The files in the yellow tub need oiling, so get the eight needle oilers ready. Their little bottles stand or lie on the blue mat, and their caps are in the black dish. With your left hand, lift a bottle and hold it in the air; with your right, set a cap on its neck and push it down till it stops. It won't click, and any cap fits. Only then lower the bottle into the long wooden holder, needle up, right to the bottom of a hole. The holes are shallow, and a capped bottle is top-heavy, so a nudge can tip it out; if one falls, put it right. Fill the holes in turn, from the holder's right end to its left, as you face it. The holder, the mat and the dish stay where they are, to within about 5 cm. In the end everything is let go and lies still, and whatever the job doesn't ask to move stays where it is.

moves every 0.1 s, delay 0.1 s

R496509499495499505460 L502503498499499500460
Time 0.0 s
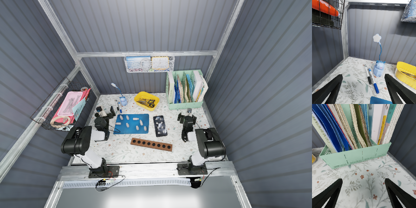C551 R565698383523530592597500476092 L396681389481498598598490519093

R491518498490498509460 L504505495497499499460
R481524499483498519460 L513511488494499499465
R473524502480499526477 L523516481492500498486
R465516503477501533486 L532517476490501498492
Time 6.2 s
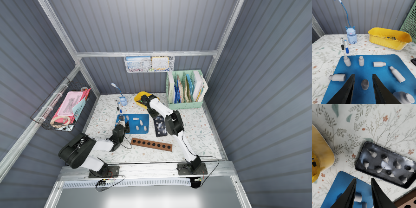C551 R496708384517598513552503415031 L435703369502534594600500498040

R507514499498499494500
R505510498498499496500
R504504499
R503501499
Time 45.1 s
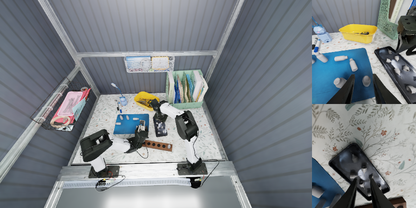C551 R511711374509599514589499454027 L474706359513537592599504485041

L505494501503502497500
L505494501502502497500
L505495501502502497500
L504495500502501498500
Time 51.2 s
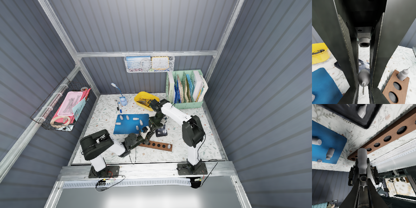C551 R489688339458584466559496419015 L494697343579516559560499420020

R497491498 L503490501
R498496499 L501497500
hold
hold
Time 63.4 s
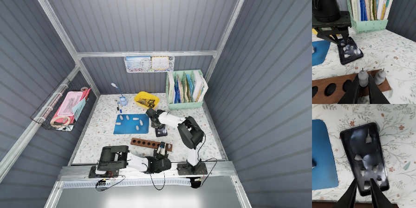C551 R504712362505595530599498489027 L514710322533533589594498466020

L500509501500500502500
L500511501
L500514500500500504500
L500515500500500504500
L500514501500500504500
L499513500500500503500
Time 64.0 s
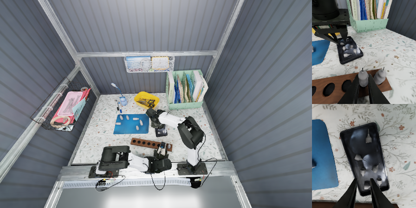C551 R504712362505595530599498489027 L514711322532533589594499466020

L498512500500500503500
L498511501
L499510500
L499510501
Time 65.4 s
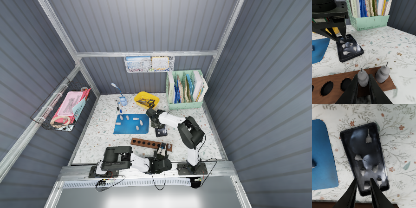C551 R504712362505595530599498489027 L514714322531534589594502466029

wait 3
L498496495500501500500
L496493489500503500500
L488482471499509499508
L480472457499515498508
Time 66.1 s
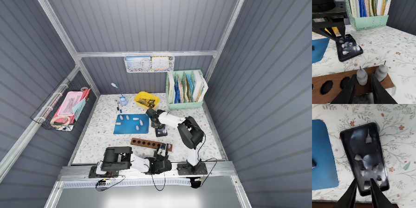C551 R504712362505595530599498489027 L514715320533534588593502464035

L465464470498515496500
L458462491497514494500
L448474526497504497500
L443485549499496500500
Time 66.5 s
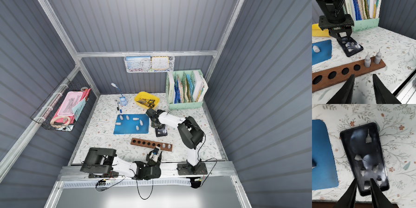C551 R504712362505595530599498489027 L501706312545534583588500452041

L444492558500488501500
L443495557500485502500
L452494555499487501500
L459492556498490499500
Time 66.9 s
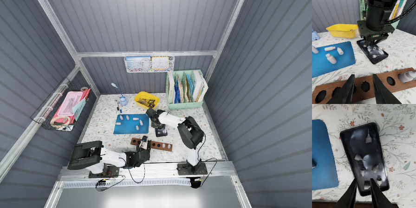C551 R504712362505595530599498489027 L482704332529535589595502468041

L466490558500496497500
L470489558502501497500
L471491550504503497500
L473492543506504498500
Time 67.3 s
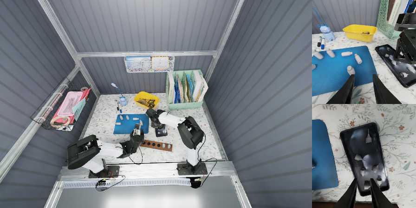C551 R504712362505595530599498489027 L466702353515536592599501483041

L482502523503503500500
L489511508500502501500
L498508498500503501500
L501504496500504500500
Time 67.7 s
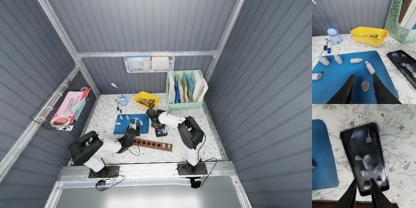C551 R504712362505595530599498489027 L458704362511535593599502487041

L502500496500503499500
L502499497500503499500
L502500496500503499500
L502500497500503499500
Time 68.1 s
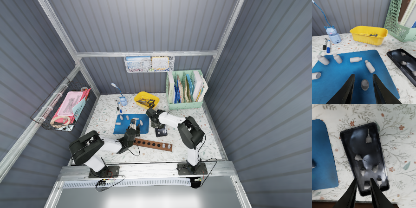C551 R504712362505595530599498489027 L458704362512535593599502486041

L502499497500503499500
L502498498
L501497499
L501496500
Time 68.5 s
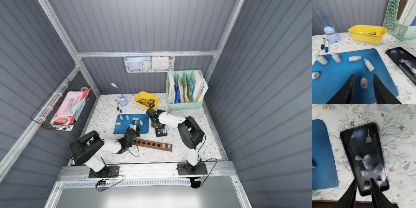C551 R504712362505595530599498489027 L459705361514536592599502484041

L500496500
L500496500
L500498500
hold
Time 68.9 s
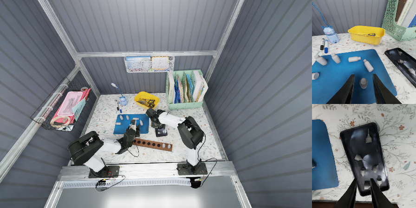C551 R504712362505595530599498489027 L459704361515535592599501483041

hold
hold
R497502502500499501500 L500501501501499499500
R495503503 L501501502503499497500
R494509503501499501500 L501507502503499497500
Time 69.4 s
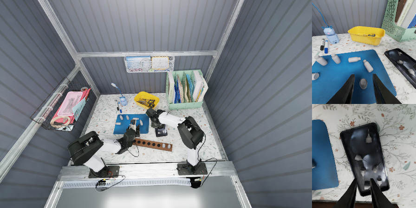C551 R503712363505595530599498488027 L459704361516534593599500483041

R493513503 L500515501
R495516502 L499520500
R498519499 L499519501
R501519496 L499518501500499499500
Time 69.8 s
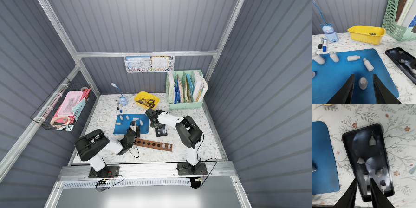C551 R502714364504595531599500488027 L459708361516533593599500483041

R502519494 L500516501500499500500
R502516494 L500514500
R502514495 L499513499499500501500
R502512494498499499500 L498512499
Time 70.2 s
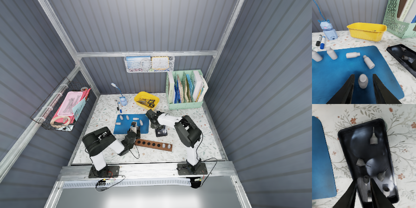C551 R502718364504595532599500488027 L459713361515533593599500484041

R503511494498499498500 L498511499
R503509494498499498500 L499510499
R503508494498499498500 L499509499
R503507494 L499506499
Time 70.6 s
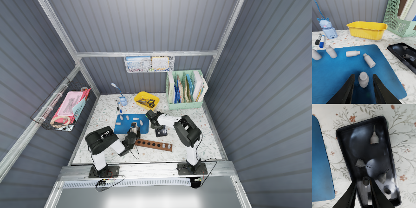C551 R502720364504595531599500488027 L459714361515533593599500484041

R503507494 L499506499
R503506494 L500507499
R502504496 L500507499
R500501498 L500507499
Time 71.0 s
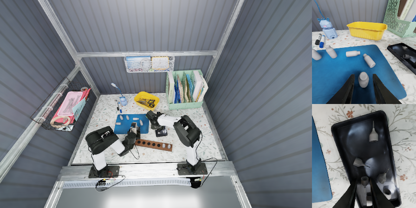C551 R503721363505595530599498489027 L459714361515533593599500484041

L500504499
hold
hold
hold
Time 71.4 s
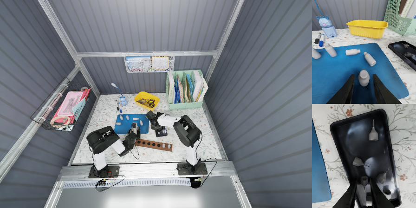C551 R503721363505595530599498489027 L458716361515534593599501484041

R500500499499499500482 L500500500499500500474
R500500499499499500482 L500500500499500500474
R500500500499500500490 L500500500499500500486
R500500500499500500495
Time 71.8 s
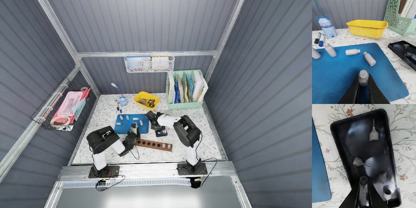C551 R503721363505595530599498489014 L458716361515534593599501483020

R500500500499500501495
R500500500500500501495
R502496494496501500505 L500502499499500502506
R505491488493502499500 L501504499498501502500
R500476480487509505500 L507497497498506501500
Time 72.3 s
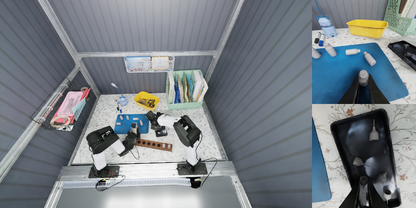C551 R503721362506596529599497489014 L458716361515534593599501484020

R495462476483516510500 L513489496497511500500
R488448475479525516500 L524474489501524497500
R485440472476531520500 L531462484506534493500
R489433468475534520500 L532462476511537492500
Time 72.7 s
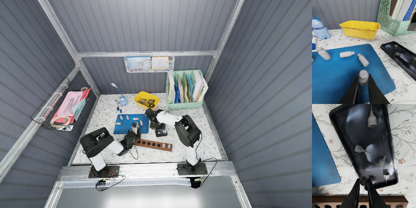C551 R500713357500599512597503477014 L463711359528535589596498471020

R493429464474535518500 L536463472515537492500
R490432459474535517500 L545470466516535493500
R485436456473535516500 L550473465516533493500
R481449457472533514500 L555478467514529495500
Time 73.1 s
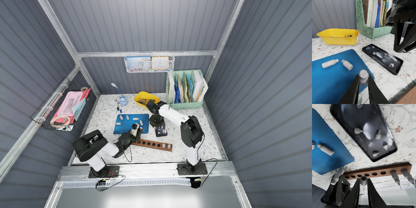C551 R495696350483598493584510447014 L472704351558526578581495442020

R476459461472532513500 L558486468511527497500
R478471471476527510500 L553480480510520497500
R484479479484518507500 L536479492508512496500
R490482487491511505500 L518484499506506497500
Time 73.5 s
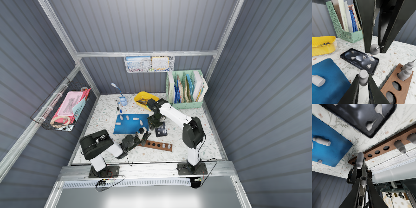C551 R489687341469592476565502424014 L488701342576519561563497422020

R495485493496506504500 L506494500504503500500
R497486496498504503500 L503496500503502500500
R498487497499503503500 L503495501503501500500
R498487497500502503500 L503494501503501499500
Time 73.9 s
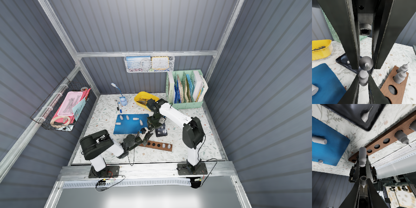C551 R488686339466590473560499420014 L491700341579518559560498420020

R499489497 L503494501503501499500
R500490498 L502494501503501499500
R500492499 L501495501
R500496500 L501496501
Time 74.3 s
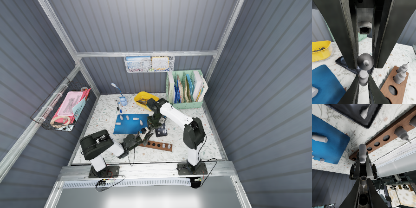C551 R487684338464589473559500419014 L491700341579518558559500419020

L500496501
L500498501
hold
hold
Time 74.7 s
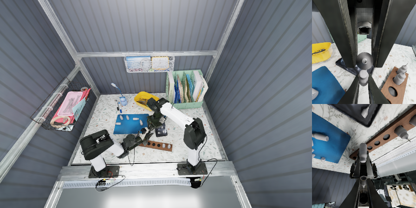C551 R487683338463589474559500419014 L492699342580516558559501419020

hold
R500502500 L499502501
L499502501
L499502500
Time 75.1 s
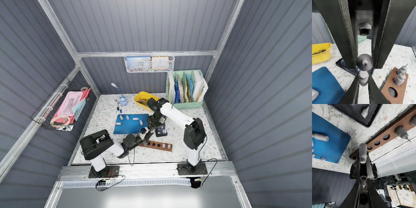C551 R487683338463589474559500419015 L492698342580515559559501419020

L500502500
L500502499
L500502499
L500502500
L500502499
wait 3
R501502500 L501501500
R502503500499500500500 L502500500
R503505501 L505498500
R504505501498500501500 L507495501499500499500
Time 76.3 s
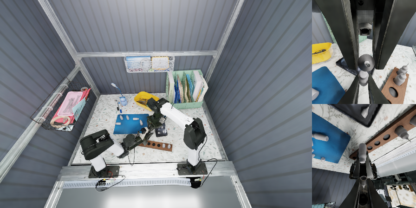C551 R487683338464589474559500419015 L491698342579516559559501419020

R504506502 L508493502500500498500
R503506502497500501500 L508491501
R503505502 L507491501500500498500
R502505502 L505492501
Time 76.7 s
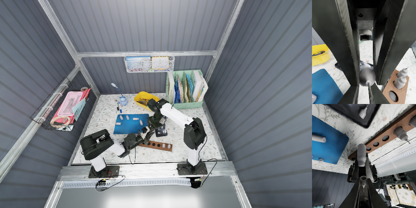C551 R488685338464589472559499419015 L494697342580515558559501419020

R502505502 L503492501
R502504502 L502492501500499498500
R502503502 L501491501
R501503502 L501491501501499497500
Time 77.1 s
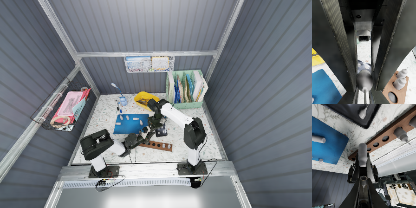C551 R488686338464589472559499419015 L495697342580516558558500419020

R501503501 L501491501501499497500
R501502502 L501491501501499497500
R501502501 L501491501501499497500
R501502501 L500491501
R500503500 L500492501
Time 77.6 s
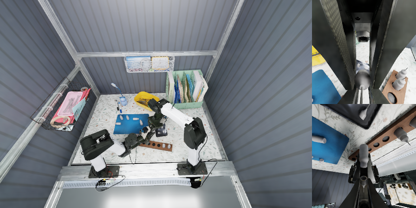C551 R489686338463588472559499419015 L495697342580515557558500419020

R500503500 L500494501
R500503500 L500497501
R500502500
hold
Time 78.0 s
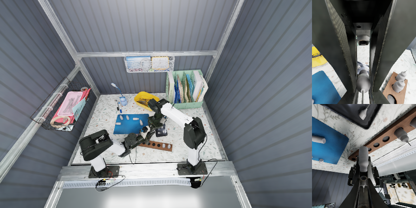C551 R489686338463588471559499419015 L495695343580513558559499419020

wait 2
R504502502502501497500
R508504505504501495500
R512507508506501492500
R514508511508501490500
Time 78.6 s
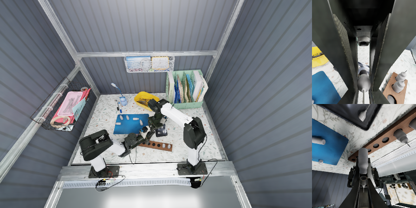C551 R489687339464589472559498419015 L495695343580513558559499419020

R515507512508501490500
R515506512508501490500
R512505511507501491500
R512504510507501492500
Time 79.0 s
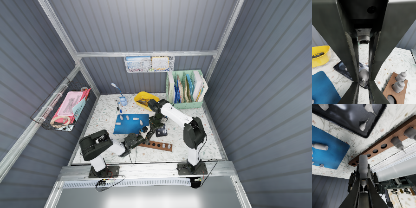C551 R492688341470592476559498419015 L495695343580513558559499419020

R511504509503501496500
R511504509500501500500
R511505508495501507500
R510505508490501513500 L499502499
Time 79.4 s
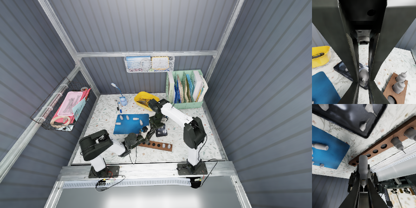C551 R492688341467591474559498419015 L495695343580513558559499419020

R509506506486501518500 L499502499
R507507505485501520500 L499502499
R506507503485500520500 L499502499
R504507502486500519500
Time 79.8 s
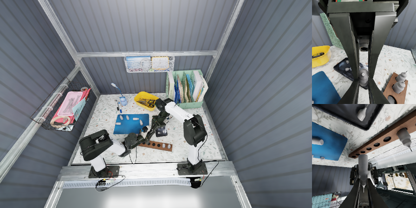C551 R492688341448576461558497418015 L495695343580513558559499419020

R503507501489499516500
R502507500491499513500
R502506499495498509500
R502505499497499506500
